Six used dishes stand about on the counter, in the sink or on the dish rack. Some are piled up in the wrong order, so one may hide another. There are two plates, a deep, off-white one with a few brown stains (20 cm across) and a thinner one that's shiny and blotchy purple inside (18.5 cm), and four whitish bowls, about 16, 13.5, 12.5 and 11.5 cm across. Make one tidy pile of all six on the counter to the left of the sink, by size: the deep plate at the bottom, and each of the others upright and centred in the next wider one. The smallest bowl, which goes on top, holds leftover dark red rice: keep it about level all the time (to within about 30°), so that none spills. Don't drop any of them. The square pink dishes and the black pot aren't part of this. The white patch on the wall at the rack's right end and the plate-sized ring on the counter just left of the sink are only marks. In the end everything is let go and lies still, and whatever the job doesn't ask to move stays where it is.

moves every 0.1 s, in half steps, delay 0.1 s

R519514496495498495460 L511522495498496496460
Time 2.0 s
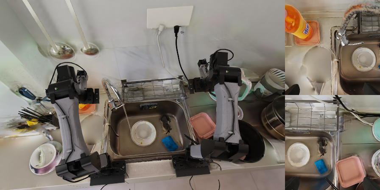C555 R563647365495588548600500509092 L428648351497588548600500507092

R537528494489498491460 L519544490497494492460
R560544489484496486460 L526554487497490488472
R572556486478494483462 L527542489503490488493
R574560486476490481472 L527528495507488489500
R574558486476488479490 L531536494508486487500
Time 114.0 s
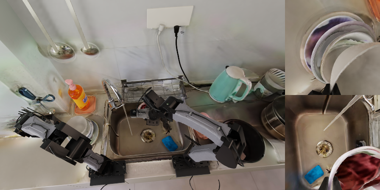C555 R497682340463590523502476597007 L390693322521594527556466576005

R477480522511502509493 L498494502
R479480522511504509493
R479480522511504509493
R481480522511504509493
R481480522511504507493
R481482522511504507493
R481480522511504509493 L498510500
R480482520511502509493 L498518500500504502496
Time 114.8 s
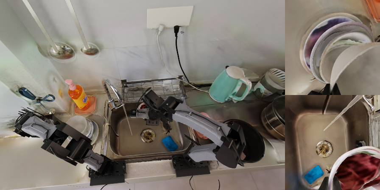C555 R497682340463590524502475597007 L390692322520594527556466576005

R480480520511502509493 L500528500
R480480520511502509493 L500534500500506502496
R482482520511502509493 L500536500498508502496
R482482520511502507493 L496534500500508504496
R480482520511502507493 L496536500498510504496
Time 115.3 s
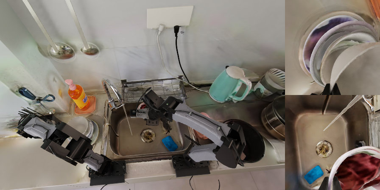C555 R497682340463590524502475597007 L391696322520594527556466575005

R480482520511502509493 L496538498498510504496
R480482520511502509493 L496530498498508504496
R482482520511502509493 L496524498498508502496
R482482520509502507493 L496520498496506502514
R482482520509502507493 L496518498496506502509
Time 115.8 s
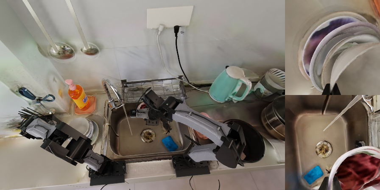C555 R497682340462590524502475597007 L391699322519594528558466574005

R482482520509502507493 L498518496496506502506
R482482520509502507493 L498518496496506502500
R482482520511504507493 L499518494496506500500
R484484518509502507493 L499518494496506500500
R486486515509502507493 L499518494496506500500
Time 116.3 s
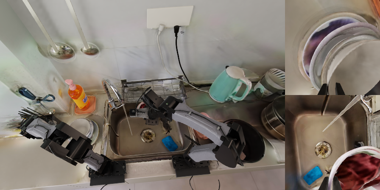C555 R496681340462589525502474597007 L390699323519594528559466574013

R459484503509496505493 L495500491496504500500
R430482494510488503493 L493484487496504500500
R411482488510484503493 L492470485
R407482487510484503493 L487454476
R411482488509486505493 L486444466494500499500
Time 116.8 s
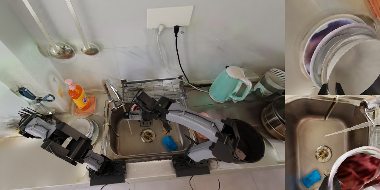C555 R487680337461589522493473596007 L389696323518594528561467572013

R411482490509486505493 L487444456492500497500
R409482487507484505493 L487450440493498495540
R409484487507484507493 L482458425493496495540
R417486490507486507493 L478474411490494497524
R426488491507486505493 L477486407490494497500
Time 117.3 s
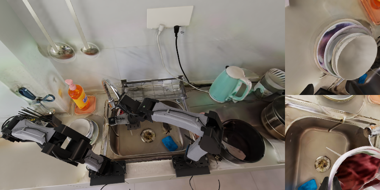C555 R470679332459589518481472594007 L383685315513594531558468575053

R430486494507486505493 L475494406490496497500
R423486491505484505493 L472502408490496497500
R417490488505480505493 L470510410490496497500
R411494486504476502493 L474516412491496495500
R413498484504474500493 L474518412490496497500
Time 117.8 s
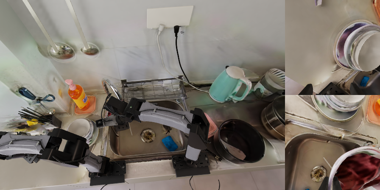C555 R455677330455588516474470592007 L377681300507594533552468579055

R412500482502472500493 L483514436491500495500
R414502478500470500493 L493514459489504493500
R414502476500468500493 L501514476489506493500
R416506476500468498493 L504514480491506491500
R416508476500468498493 L506514481491504491500
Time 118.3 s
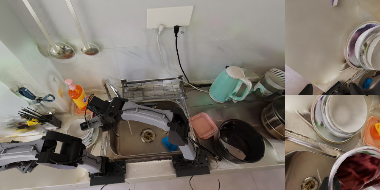C555 R437677329452587511461468586007 L373682292504594533551470581055

R418510474500466498493 L506514483491504491500
R420516475502466500493 L506514483491504491500
R425520473504466502493 L506514483491502489500
R427524473507466507493 L506514483491502489500
R429526474511468509493 L506514485491502489500
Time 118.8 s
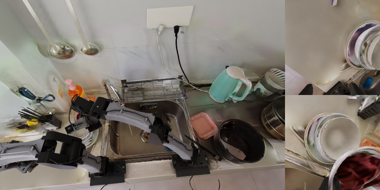C555 R418677327448585505449464578007 L373682292504594533552470580055

R448522478509474509493 L506514485491502491500
R454522483513476512493 L506514483491502491500
R455520487516478514493 L504514482491502491500
R449518490518480518493 L504514482491502491500
R459508491514484516493 L506514485491502489500
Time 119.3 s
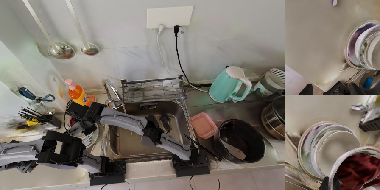C555 R411685325446584503440459569007 L373682292504594533552470580055

R466494496512490516493 L506514485491502489500
R476490499511492513493 L506514485491502491500
R484498502507494509493 L504514482491502491500
R490502501507496507493 L504514482491502489500
R490496501507496507493 L504514482491502491500
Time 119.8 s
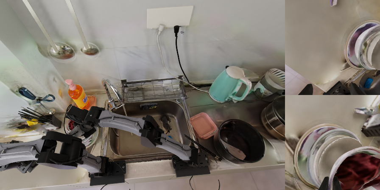C555 R408689323445583503437457565007 L373682292504594533552470580055

R490496499507496507493 L506514483491502491500
R488482501507496509493 L506514483491502491500
R488478499507496509493 L504514482491502491500
R488478499507496509493 L506514485491502491500
R488478499507496509493 L506514485491502489500
R488478499507496509493 L506514485491502491500
R488478499505498509493 L504514482491502491500
R488478499505498509493 L504514482491502491500
R488478499505498509493 L504514482491502491500
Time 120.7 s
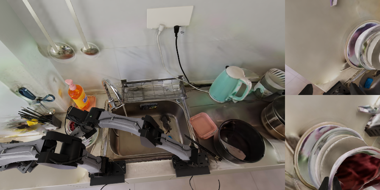C555 R408692323446584503436457564007 L373682292504594533552470580055

R490478501505498509493 L506514485491502491500
R490478501505498509493 L506514485491502491500
R490478501505498509493 L504512486491502491500
R490478501505498509493 L504512486493502491500
R490478501505498509493 L504510486493502491500
R492480499503498508493 L504508486493502491500
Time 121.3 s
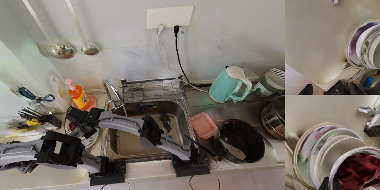C555 R408692323445584503436456563007 L374683292505595532551470580055

R496484500501498506493 L503508488493502493500
R498484500 L503508488493502493500
R500478500 L505508489493502493500
R498476500 L505508489493502493500
R500476500 L503508488495500493500
R500476500 L503508488495500493500
R500478500 L503508488495500493500
R500476500 L505508491495502493500
R500476500 L505508491495502493500
R500478500 L503508490495502493500
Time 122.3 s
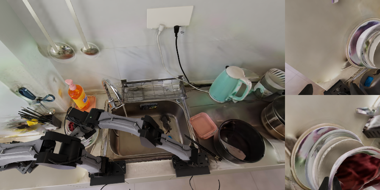C555 R407692323445583504436455562007 L374683291506595531551470580055

R500476498 L503508490495502495500
R500478500 L503506490495502495500
R500478500 L503506492495502495500
R500478500 L503506492495500495500
R500478498 L503506492496500496500
R500478500 L503506492496500496500
R500478498 L503506492496500496500
R500478500 L503506492496500496500
R500478500 L503506492496500496500
R500478500 L503506494496502496500
R500478500 L503506494496502496500
R500478500 L503506494496502496500
R500488498498500502493 L503506492496500496500
R498498496498500500493 L503506492496500496500
R499508494496502498493 L503504494
R497516494494502497493 L503504494
R497524492493502495493 L503504494
R495534493491502493493 L503504494
R497534494491502493493 L503504494
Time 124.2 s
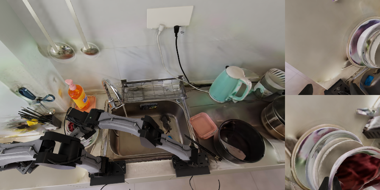C555 R407692323444583504436454562007 L374683291507595530552471581055

R499536494491502491493 L500504496
R505542493491502489514
R505542493491502489509
R505542491491502489507
R505544491491502489500
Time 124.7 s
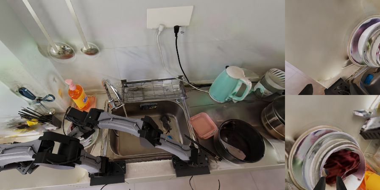C555 R405691323443582504437453562017 L374684290509595529551471581055

R507546491491502489500
R507548493489502489500
R509550493489502487500
R521530490489502487500
R533508492489502487500
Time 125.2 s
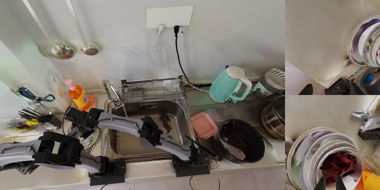C555 R405690323442581504437452562016 L374684290509595529551471581055

R545482495489504487500
R557456499489504489500
R559436515491506493539
R557426527492508497539
R547438546494512499520
R541450559494514501500
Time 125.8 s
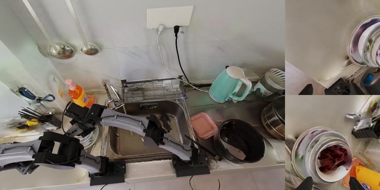C555 R409678324439579505440450562054 L374684290509595529551471581055

R533460566494516503500
R529464566493516505500
R523474545494512503500
R521486525492508499500
R517492510492504499500
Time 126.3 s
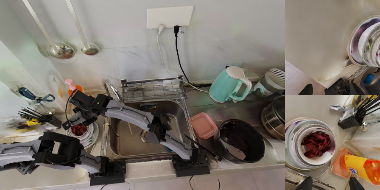C555 R411670335435575511448445565054 L374684290509595529551471581055

R513496506492504497500
R516498504492504497500
R515500506492504497500
R516506504491504495500
R516508504491504495500
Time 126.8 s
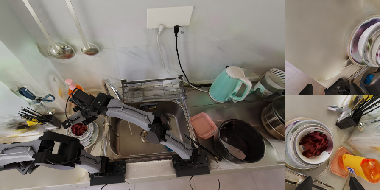C555 R411668335434574512449444565054 L374684290509595529551471581055

R516510504491504495500
R516510504491504495500
R515510506491504495500
R515510506491504495500
R513512506491504495500
R515512506491504495500
R515512506491504495500
R514512504491504495500
R514512504491504495500
R516514504491504493500
R516514504491504493500
R515514506491504493500
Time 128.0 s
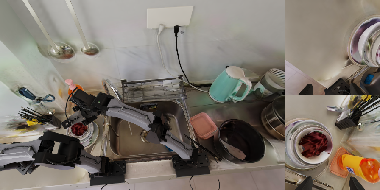C555 R411668335434574512449444565054 L374684290509595529551471581055

R515514506491504493500
R515514506491504493500
R516514504491504493500
R516514504491504493500
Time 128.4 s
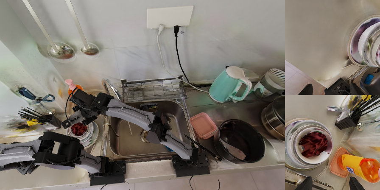C555 R411668335434574512449444565054 L374684290509595529551471581055

done
